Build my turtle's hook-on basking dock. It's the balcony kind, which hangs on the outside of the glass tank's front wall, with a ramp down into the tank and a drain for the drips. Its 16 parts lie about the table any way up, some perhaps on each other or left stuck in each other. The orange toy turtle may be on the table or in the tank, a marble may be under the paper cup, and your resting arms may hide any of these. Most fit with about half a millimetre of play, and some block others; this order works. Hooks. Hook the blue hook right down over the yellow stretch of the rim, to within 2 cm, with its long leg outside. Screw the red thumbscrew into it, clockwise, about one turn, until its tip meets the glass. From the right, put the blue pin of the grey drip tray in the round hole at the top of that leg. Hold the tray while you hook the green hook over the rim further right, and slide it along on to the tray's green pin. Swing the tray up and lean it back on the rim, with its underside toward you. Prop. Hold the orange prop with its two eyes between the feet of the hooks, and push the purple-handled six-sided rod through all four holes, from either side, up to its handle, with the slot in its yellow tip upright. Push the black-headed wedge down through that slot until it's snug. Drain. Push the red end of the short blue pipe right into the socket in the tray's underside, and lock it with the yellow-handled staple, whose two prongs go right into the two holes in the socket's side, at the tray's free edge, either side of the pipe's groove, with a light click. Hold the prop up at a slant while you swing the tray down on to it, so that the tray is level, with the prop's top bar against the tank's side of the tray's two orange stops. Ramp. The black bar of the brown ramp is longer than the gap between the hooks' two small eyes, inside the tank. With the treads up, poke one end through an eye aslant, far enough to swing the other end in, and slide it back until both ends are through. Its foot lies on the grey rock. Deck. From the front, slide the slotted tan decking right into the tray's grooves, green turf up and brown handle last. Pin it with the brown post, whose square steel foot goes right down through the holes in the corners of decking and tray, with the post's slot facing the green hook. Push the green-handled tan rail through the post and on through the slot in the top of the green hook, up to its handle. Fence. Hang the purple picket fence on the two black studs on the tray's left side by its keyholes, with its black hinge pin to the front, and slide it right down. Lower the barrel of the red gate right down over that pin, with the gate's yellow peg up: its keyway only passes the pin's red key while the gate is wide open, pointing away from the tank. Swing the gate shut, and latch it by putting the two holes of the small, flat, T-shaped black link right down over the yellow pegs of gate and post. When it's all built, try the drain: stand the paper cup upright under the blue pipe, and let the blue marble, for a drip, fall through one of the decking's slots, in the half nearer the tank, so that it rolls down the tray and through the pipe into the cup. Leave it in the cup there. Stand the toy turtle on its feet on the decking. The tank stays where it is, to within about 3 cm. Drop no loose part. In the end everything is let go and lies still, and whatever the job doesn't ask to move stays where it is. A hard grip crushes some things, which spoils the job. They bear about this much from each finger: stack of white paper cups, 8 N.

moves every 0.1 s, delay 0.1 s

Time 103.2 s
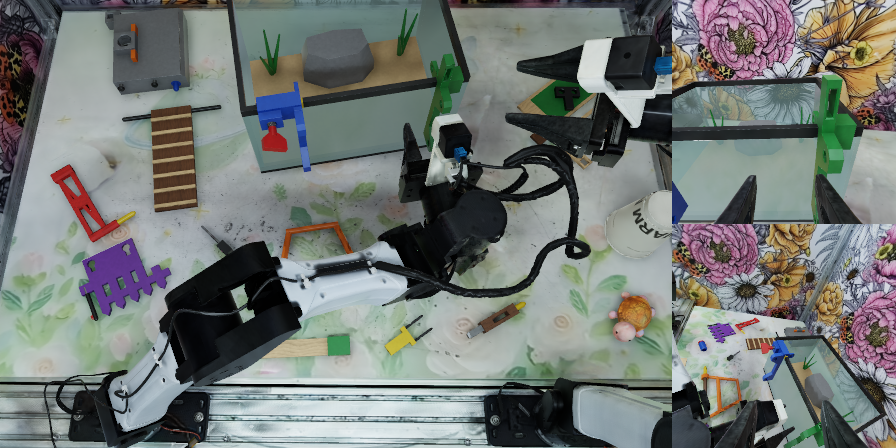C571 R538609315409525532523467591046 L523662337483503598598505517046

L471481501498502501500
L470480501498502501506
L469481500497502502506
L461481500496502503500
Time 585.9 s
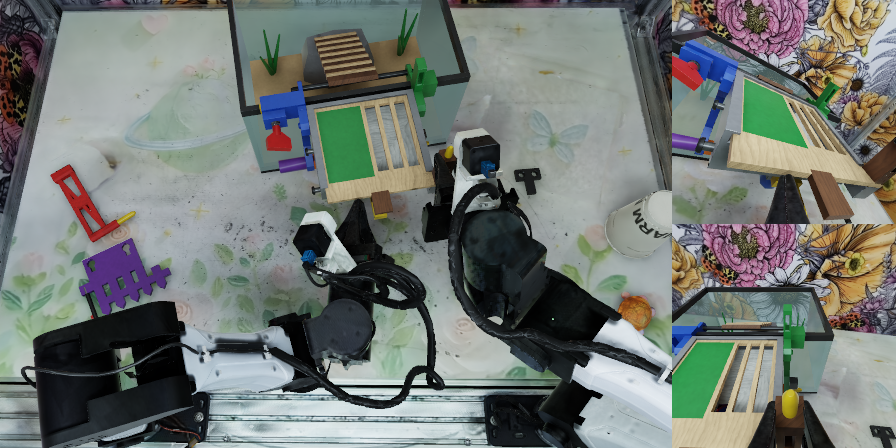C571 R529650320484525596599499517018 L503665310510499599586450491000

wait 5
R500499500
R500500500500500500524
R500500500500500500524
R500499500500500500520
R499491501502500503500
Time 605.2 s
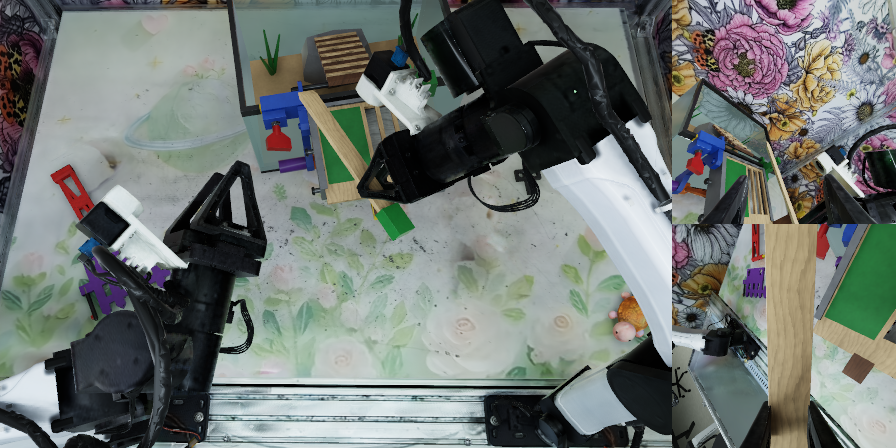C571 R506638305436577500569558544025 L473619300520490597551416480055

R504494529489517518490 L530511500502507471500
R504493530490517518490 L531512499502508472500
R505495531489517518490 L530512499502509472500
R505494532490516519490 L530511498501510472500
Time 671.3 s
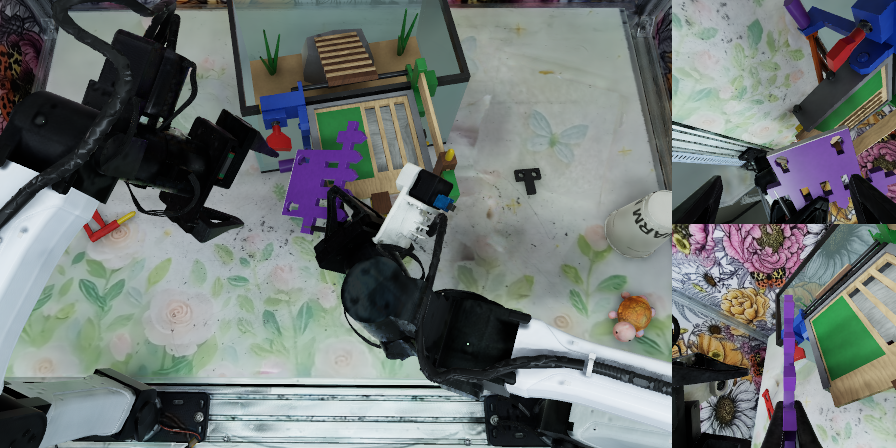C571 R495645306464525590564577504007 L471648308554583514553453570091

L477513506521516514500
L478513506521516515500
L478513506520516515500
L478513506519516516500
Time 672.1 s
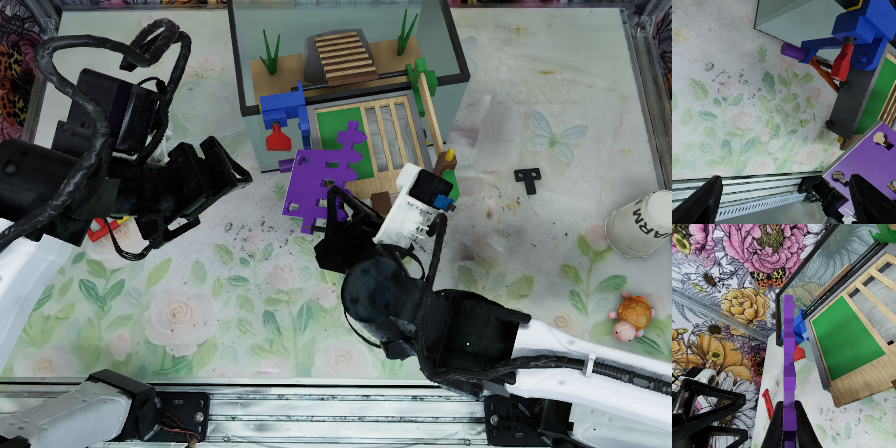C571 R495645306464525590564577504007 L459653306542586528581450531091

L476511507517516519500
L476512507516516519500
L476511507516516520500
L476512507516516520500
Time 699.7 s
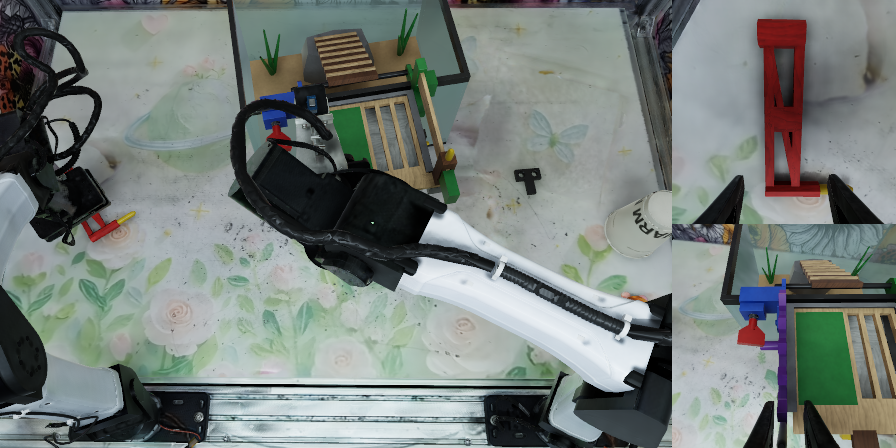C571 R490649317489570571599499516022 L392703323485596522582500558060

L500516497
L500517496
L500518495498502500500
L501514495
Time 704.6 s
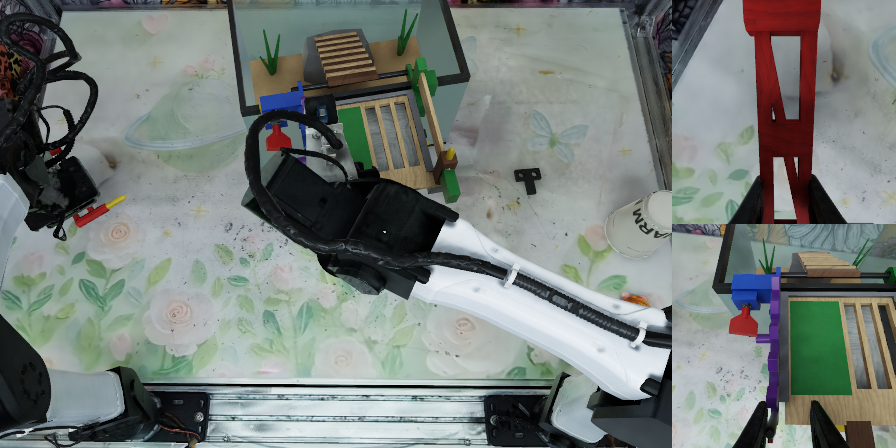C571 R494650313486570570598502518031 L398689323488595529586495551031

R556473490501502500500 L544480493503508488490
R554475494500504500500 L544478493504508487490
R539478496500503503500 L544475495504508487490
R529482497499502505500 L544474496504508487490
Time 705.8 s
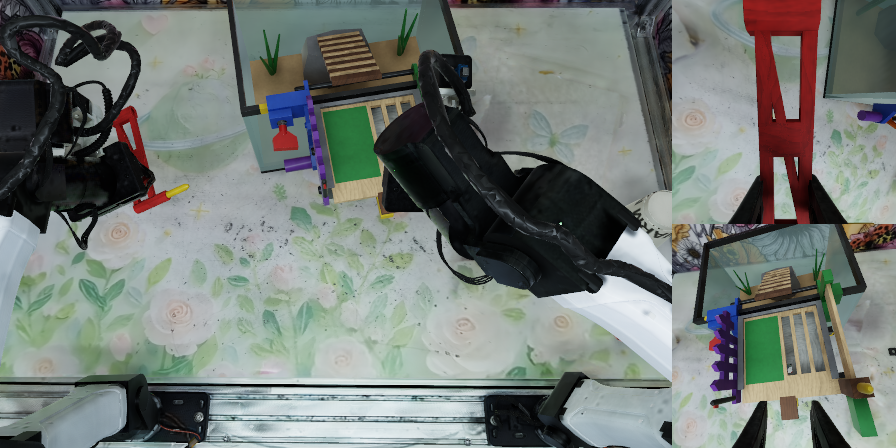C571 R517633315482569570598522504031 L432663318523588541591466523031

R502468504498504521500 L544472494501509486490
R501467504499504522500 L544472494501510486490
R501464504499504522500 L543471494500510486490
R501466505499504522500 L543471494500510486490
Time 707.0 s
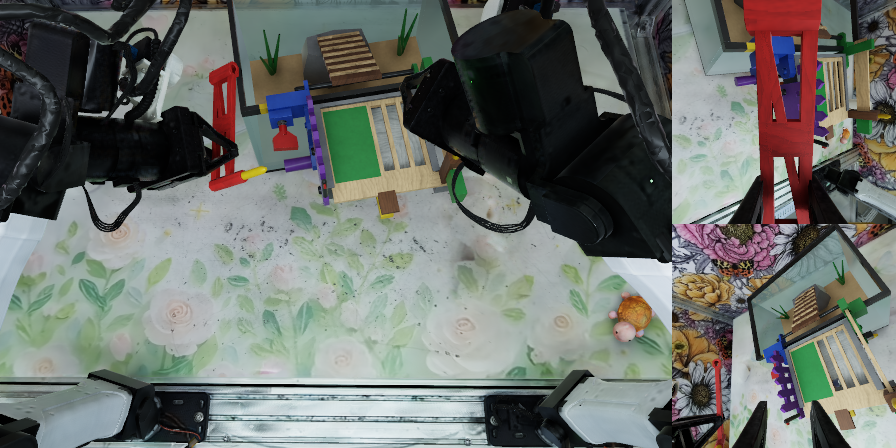C571 R515617322466561571580559488031 L467634313559574532579439493031

R464482501502500511500 L541476494495512488490
R475483502503501509500 L531484495495509490490
R480484503503502508500 L527488495495508492490
R482484502504502507500 L524490495495508493490
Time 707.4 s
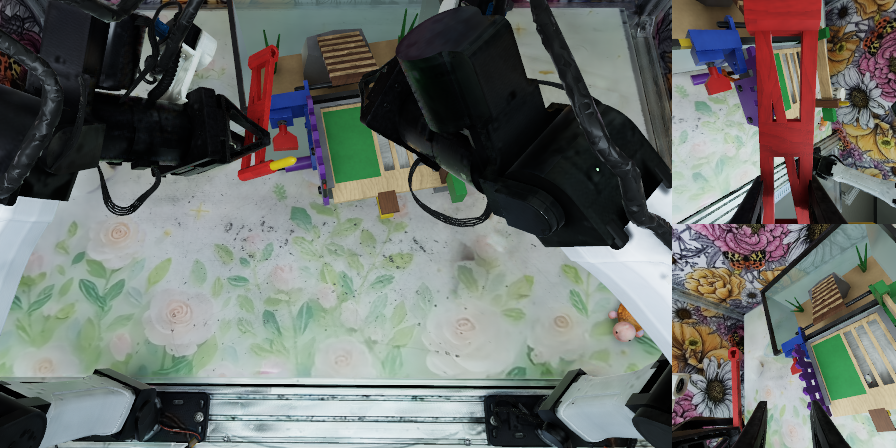C571 R505617322462560570577562489031 L475627312567569526573433487031

R481483502504502507500 L525489497495508493490
R481485502504502506500 L523491497495507493490
R486485503503502506500 L520494497495506494490
R489485502503502505500 L518495497496506494490
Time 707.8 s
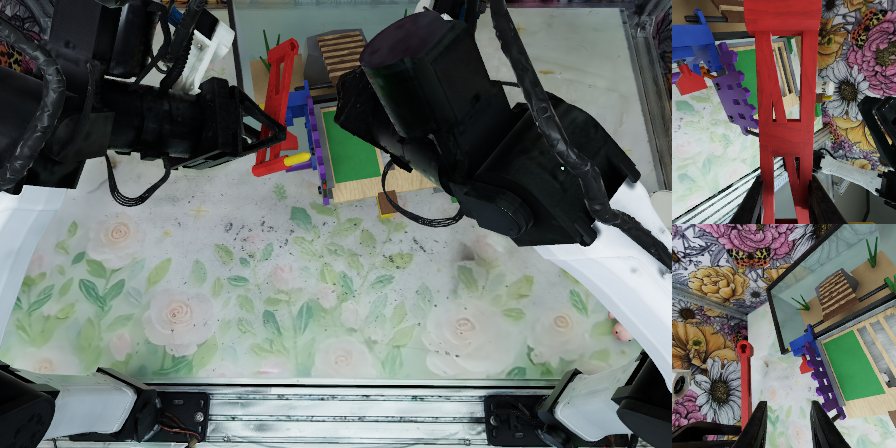C571 R499617322462559571577563489031 L480624311571567522570430484031

R490485502503501505500 L517495498496505495490
R491486501503501505500 L517496498496505495490
R491488500503501504500 L517496498496505495490
R492489501502501504500 L516497498496505495490
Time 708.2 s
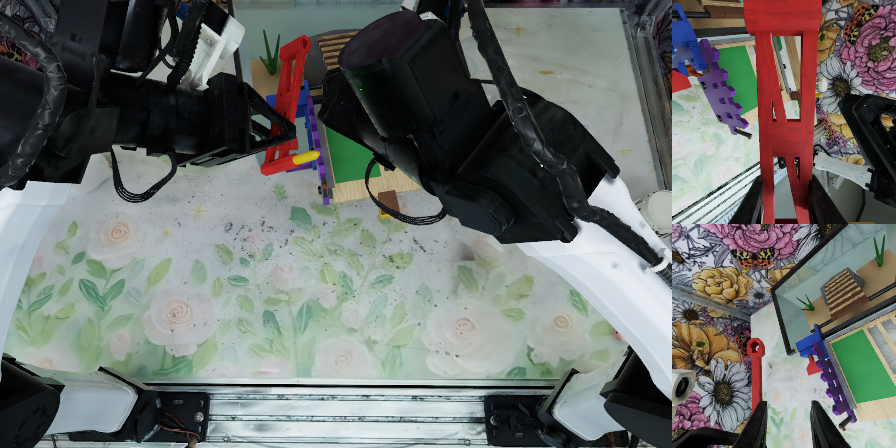C571 R497617323462559571576564489031 L483622311573565520568429483031

R494487501503501505500 L513498499496505496490
R497487501502501505500 L511500500497504496490
R499487500502501504500 L510502500497504497490
R499487500502500504500 L509502500497503497490
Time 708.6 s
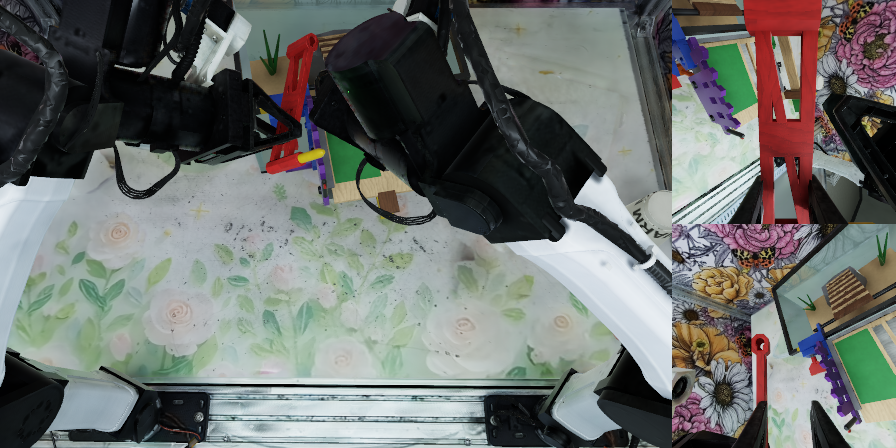C571 R495617323462558572576564488031 L484621310574565518567428483031

R499488500502500504500 L509502500497503497490
R499490500502500504500 L509502500497503497490
R499490500502500503500 L508502500498503498490
R499491500502500503500 L506502501498502498490
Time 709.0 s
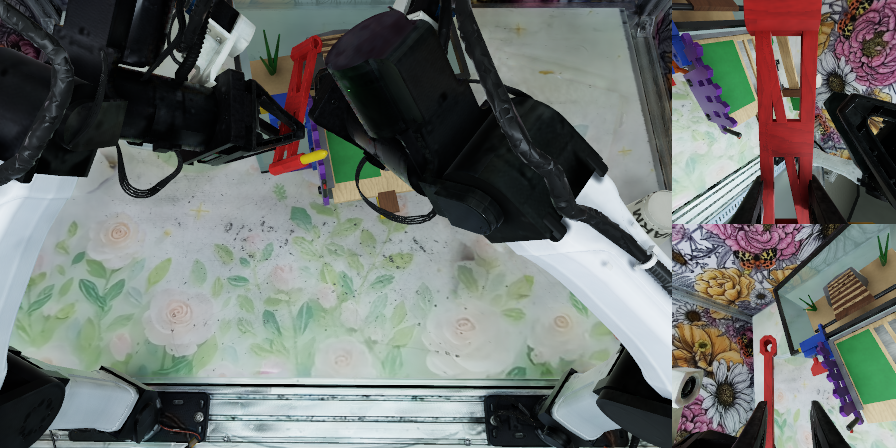C571 R495616323461558572575565489031 L485621310575564515566427483031

R499491500502500503500 L503500501
R499496500 L501499501
R500497499
R501498499
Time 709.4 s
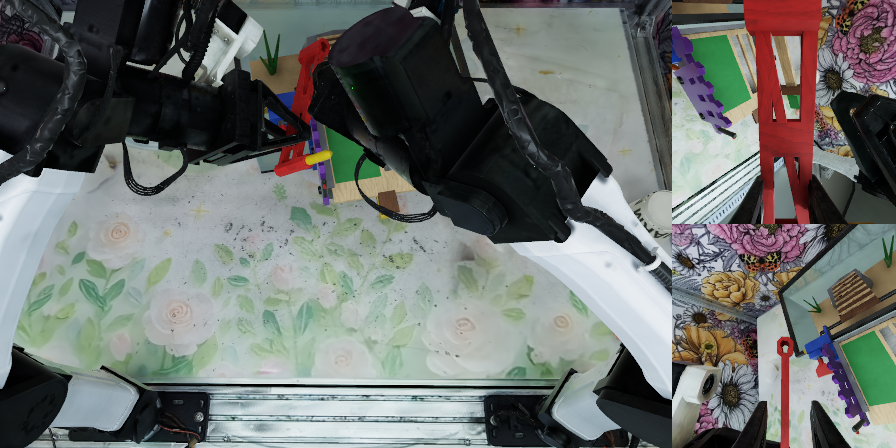C571 R495614323460556573574567490031 L486621310576563514565426483031

hold
hold
hold
hold
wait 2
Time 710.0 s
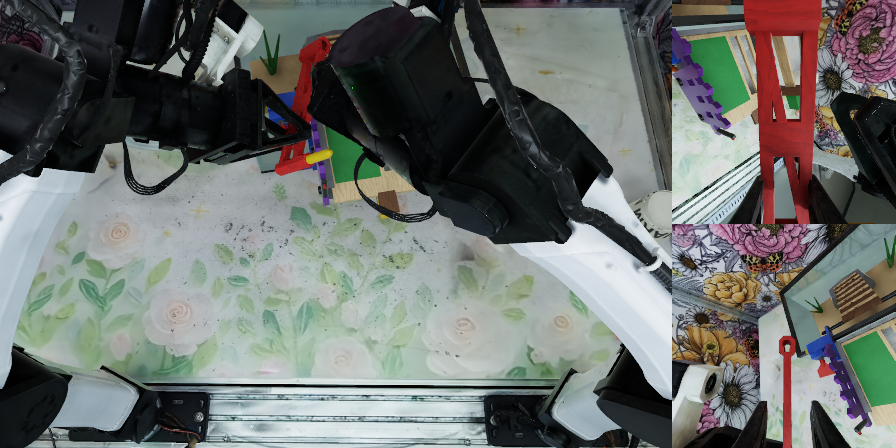C571 R495614323460555573573567490031 L486621310576563514564426483031

hold
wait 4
R496505506
R492508511
R491510514
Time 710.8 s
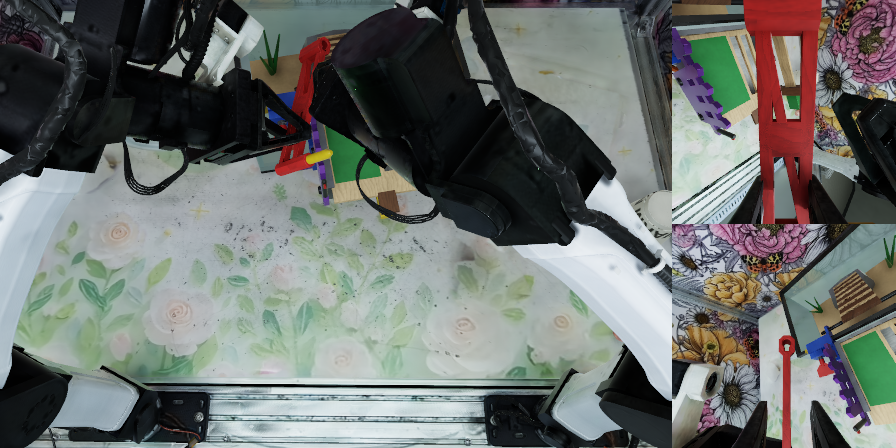C571 R495614323459555573573567490031 L486621310576563514564426483031

R489512515
R488515516
R488517516
R489516514499498498500
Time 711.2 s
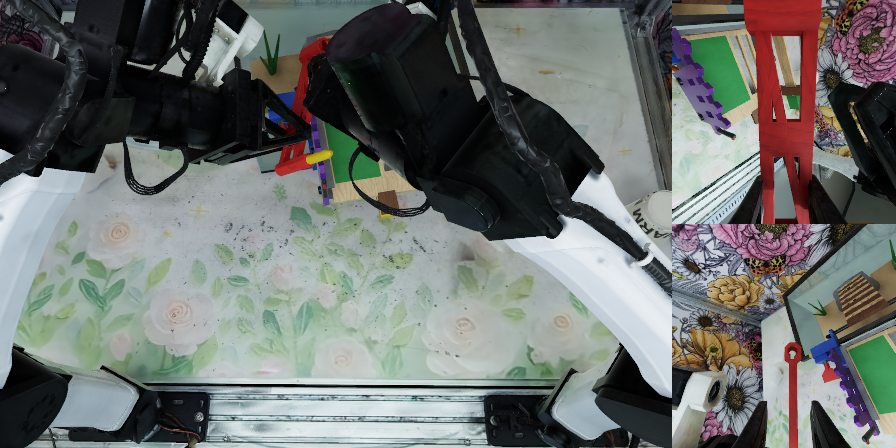C571 R493615326460554574572568490031 L486621310576563514564426483031

R489514512499498498500
R489514512499498498500
R489513511499497498500
R491512510499497498500
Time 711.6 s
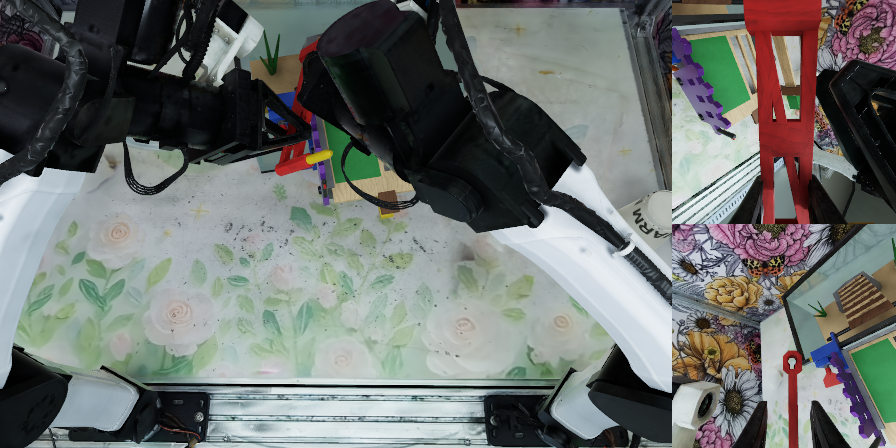C571 R492616328460554574572568490031 L486621310576563514564426483031

R492510508499497498500
R493510506499498497500
R493511505499498497500
R493511505499498497500
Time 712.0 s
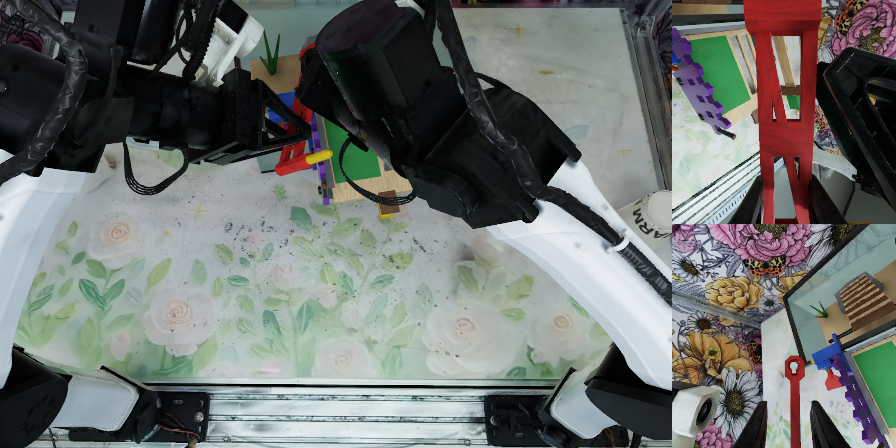C571 R492616329460553574572569490031 L486621310576563514564426483031

R493510505499498497500
R494509504499498498500
R496505503
hold
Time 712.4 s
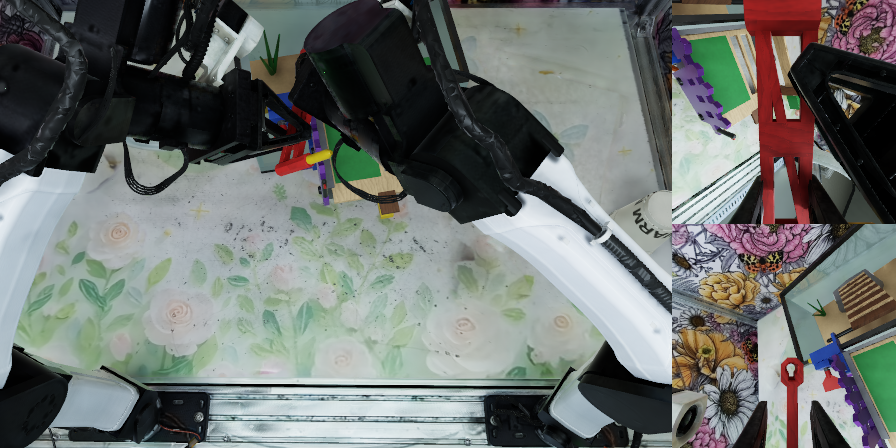C571 R490620330460555573574567490031 L486621310576563514564426483031

R501498500
R501498500
R501498500
hold
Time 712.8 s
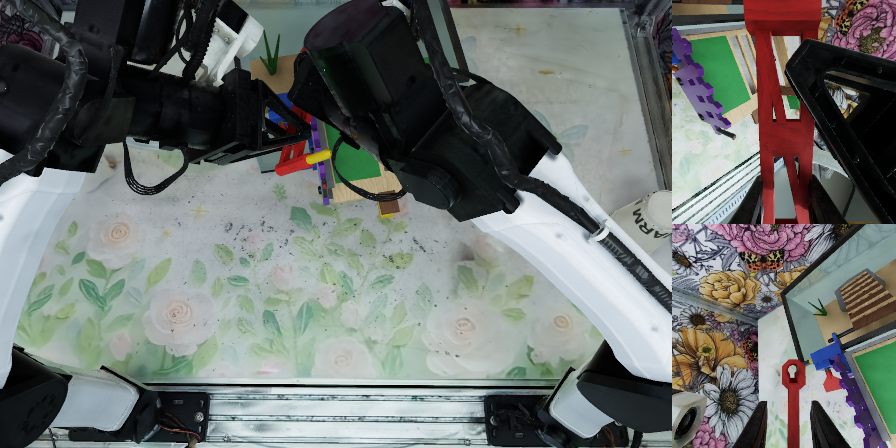C571 R490619331459555573574567491031 L486621310576563514565426483031

hold
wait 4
R501499499500500500469
R501499499500500500469
R501499499500500500488
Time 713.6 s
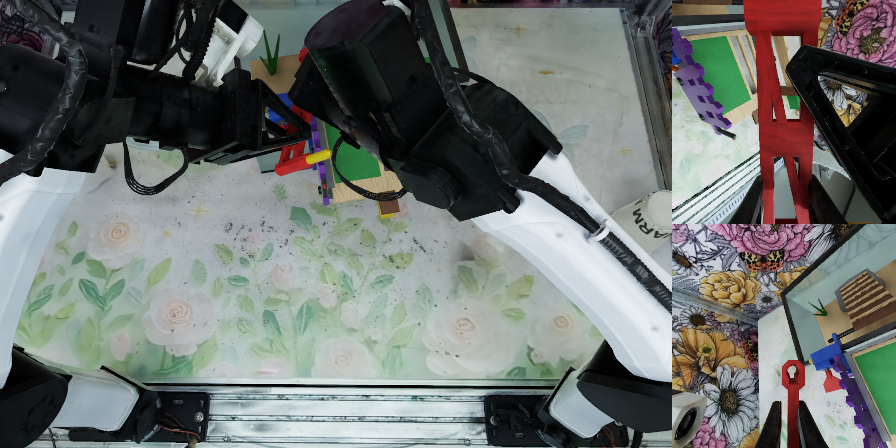C571 R490620331460555573574567490006 L486621310576563514565426483031

R499498499500500500495
R499498499500500500495
R499498499500500500495
R500498499
R500498499
R500498500
R500498500
R500498500
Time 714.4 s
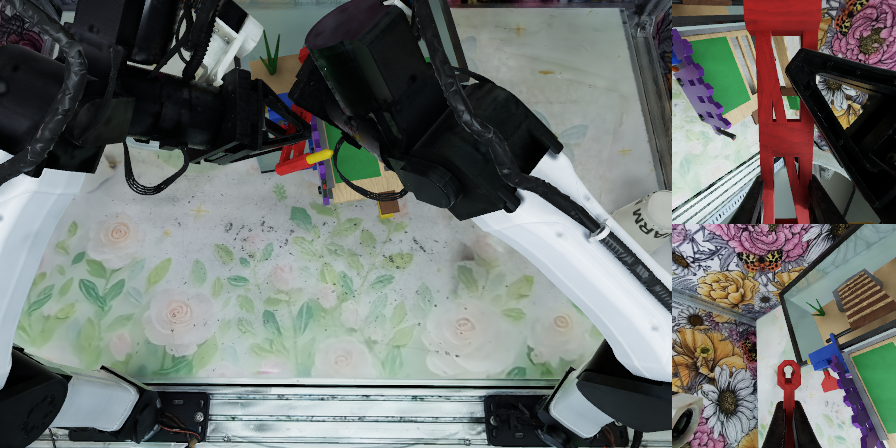C571 R490620331460556573574566490006 L486621310576563514564426483031

hold
hold
hold
R500498501
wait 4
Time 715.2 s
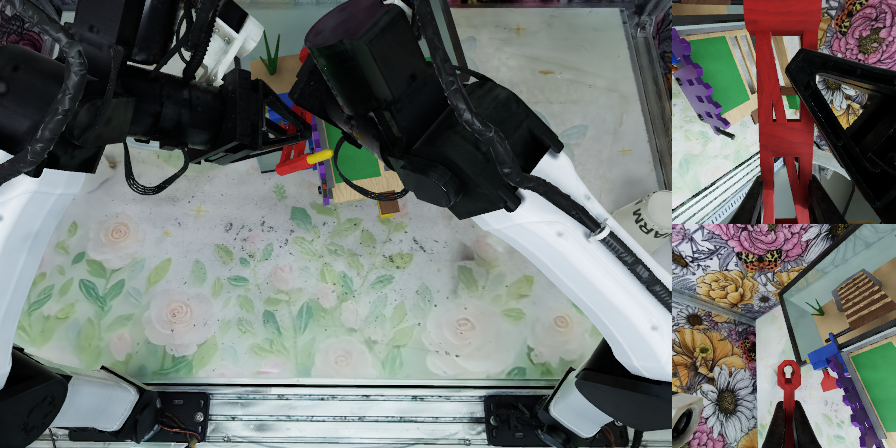C571 R490619330460556573574566490006 L486621310577563514564425483031

L500500500500500501514
L500500500500500501510
L500500500500500501509
R500502501 L500499502
R500504500 L500499502
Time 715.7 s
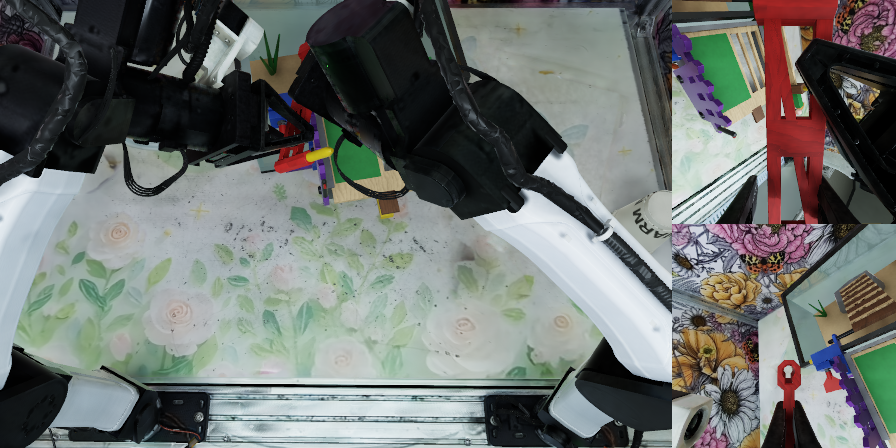C571 R490618331460555573574567491006 L486621310576563513565426483041

R500504500 L500499502
R500504500 L494494500
R501505501 L488489499
R501505500 L482485497
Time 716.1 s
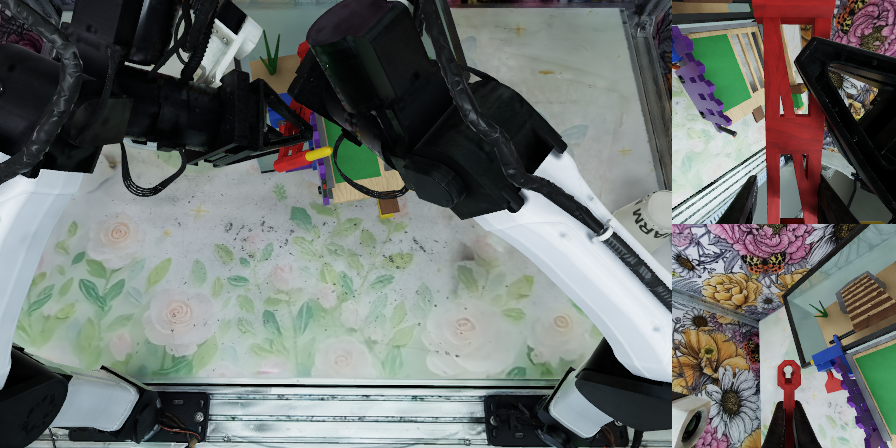C571 R490618331459554574573567491006 L485620310576564515565426482041

R501505500 L480485496
R501505499 L487492494
R501503500 L495498494497503499500
L501502494497503499500
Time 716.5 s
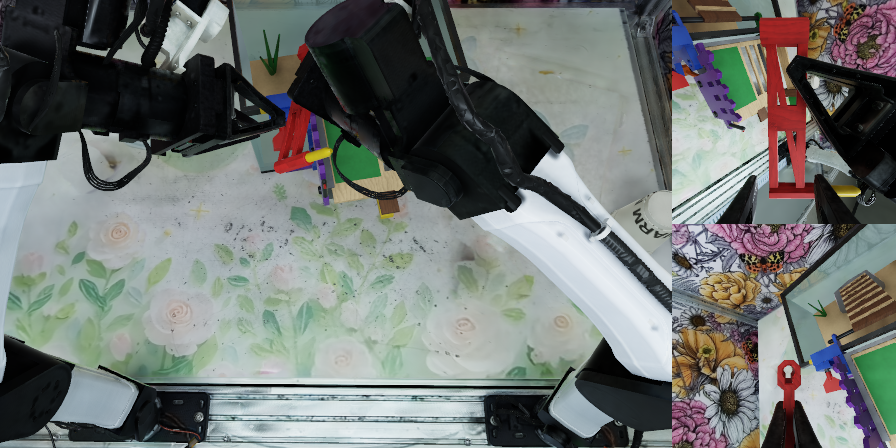C571 R490619331460555573574567490007 L479615309575564517566427482041

L502502497498502498500
L503500499498502497500
L503500499498502497500
L502500500
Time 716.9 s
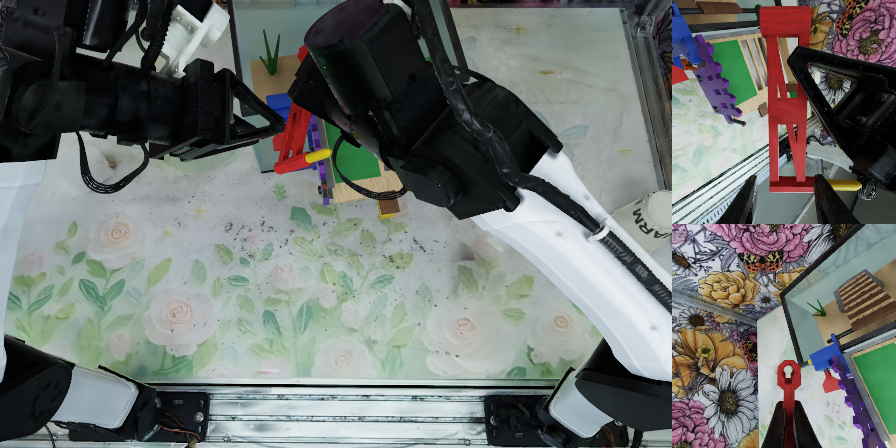C571 R490619331460555573574567490007 L479615309575564515566427482041

hold
L501502501
L501502501
L500502501
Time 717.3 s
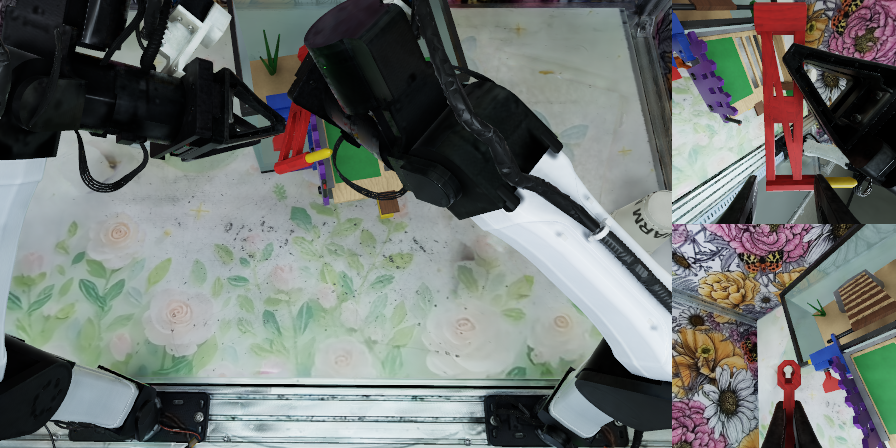C571 R490619331460555573574567490007 L480615309576563514564426482041

hold
hold
hold
hold
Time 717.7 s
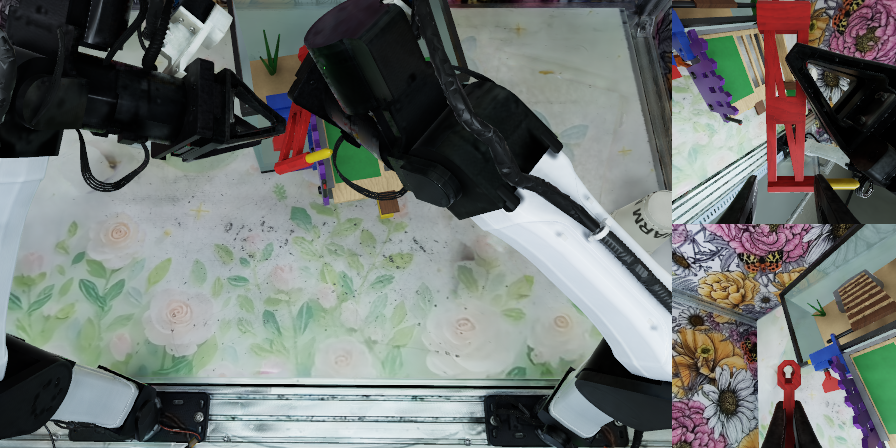C571 R490619331460556573574566490007 L480616309576563513564426483041

R500504493499498496495 L495513500499500501500
R501509487499496491495 L489527499497500501500
R501511484499495488495 L486533498496500501500
R500513480499494484495 L486529497499500499500
R501513479499493483495 L487525496501501497500
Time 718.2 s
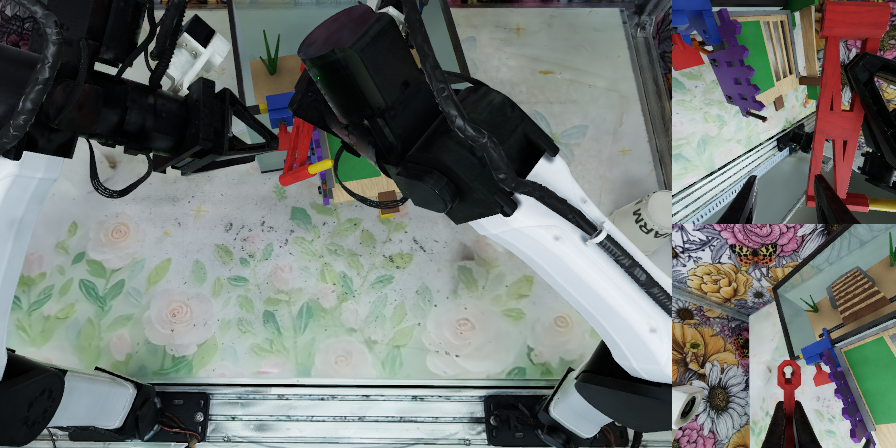C571 R490622327463560571579560491007 L476629309574567508567427491041

R502514482499494483495 L488524496501502496500
R501521483498494481495 L488525497501502496500
R501524484498493479495 L488528498501502496500
R500524484498493480495 L489527497500502496500
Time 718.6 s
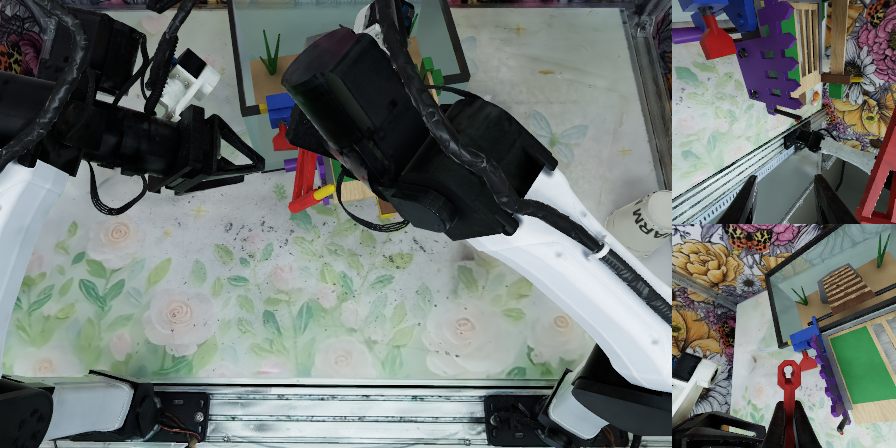C571 R490624321467566568587549495007 L470641309575566505566425495041

R502523483499493480495 L488527497500502495500
R503521483499492480495 L488527497501501494500
R502520484500493481495 L489526496501501494500
R502522482500492478495 L494513496502501496500
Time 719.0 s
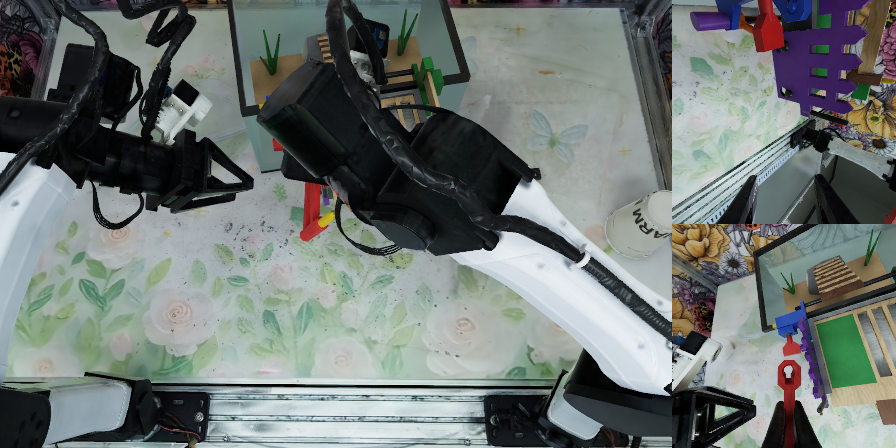C571 R491628315473571565594534501007 L465654308577564502564423501041

R502524480500491476495 L500499498504502497500
R502520485500492481495 L502492498504502497500
R504519486500493481495 L502492497503502498500
R505517488500494482495 L502492496
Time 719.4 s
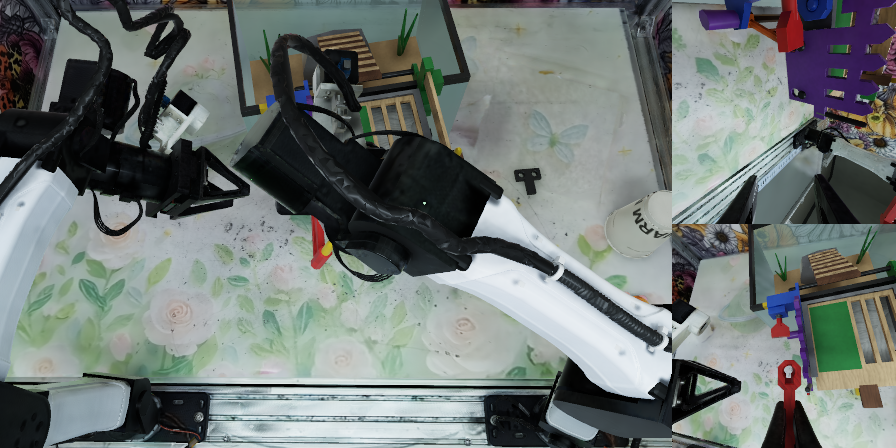C571 R490632310480575563598519508007 L465655309578562503562422498041

R504518487500493482495 L501493496
R502516490500494485495 L501493496
R503515494500496488495 L501494497
R503516496500497490495 L501496498
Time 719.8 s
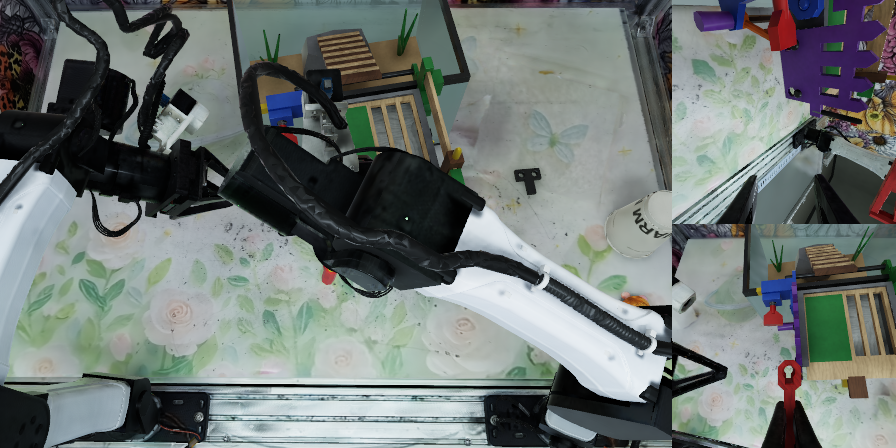C571 R491635306485577562599509513007 L465654308579561503562421496041

R502519497500497491495 L500498499
R501520496500497491495
R500515496500497493495
R500508497501497496495
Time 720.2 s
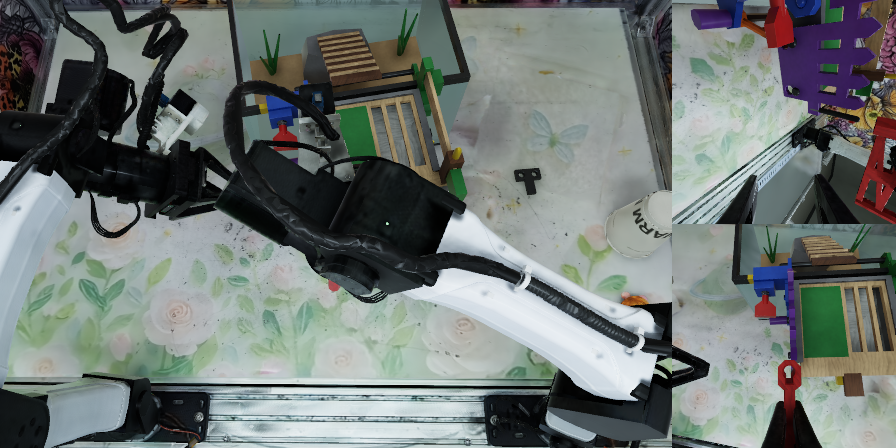C571 R491640305489579561599502514007 L465654308579561503561421496041

R501505498501498497495
R501503499501498497495
R502500499
R502499499
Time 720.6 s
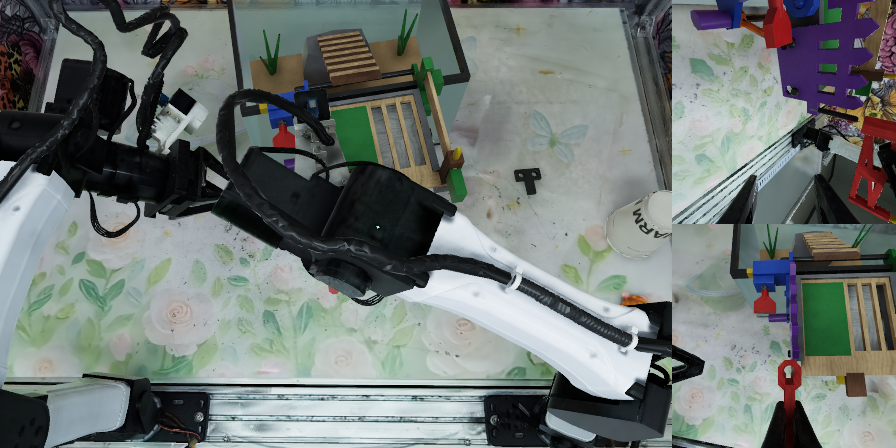C571 R491641305490579560599501515007 L465654308579561503561421496041

R502499498
R502499498
R502499498
hold
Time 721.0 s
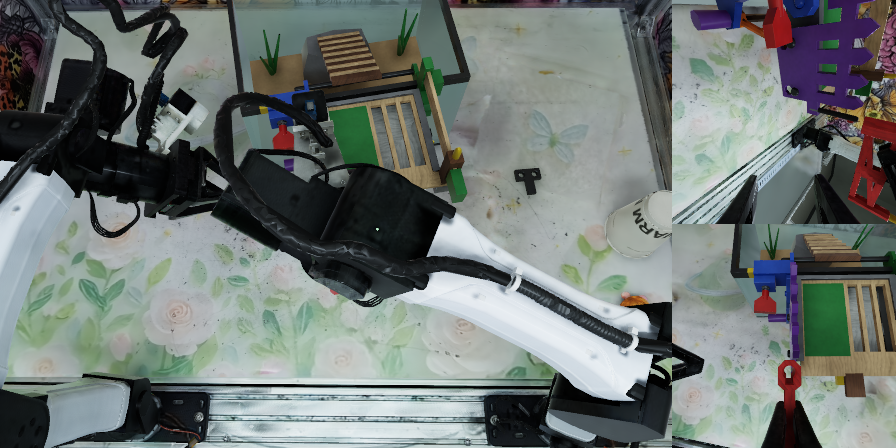C571 R491641305490579561599499516007 L465654308579561503561421496041

hold
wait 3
R501501500
R503501501
R505500501
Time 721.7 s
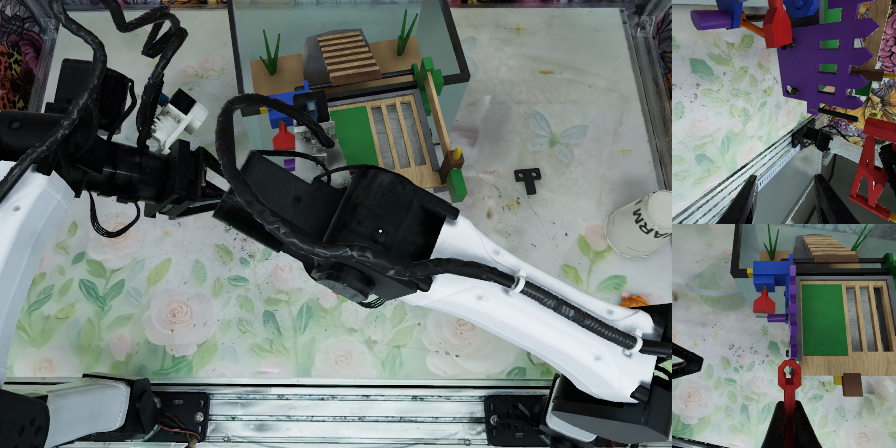C571 R492641305491579561599499517007 L465654308579561503561421496041

R505498502499499501495
R504500502
R501504502
R500506502
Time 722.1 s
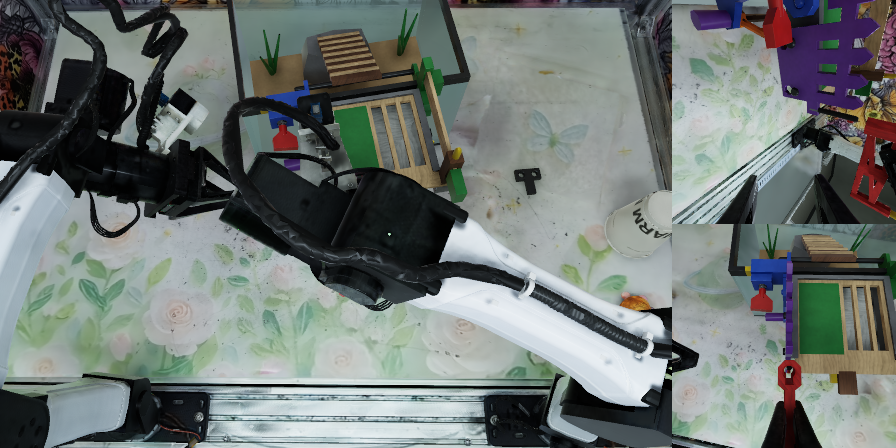C571 R493641304490578561598498518007 L465654308579561503561421496041

R498506503
R497504502
R498503502
R498501502
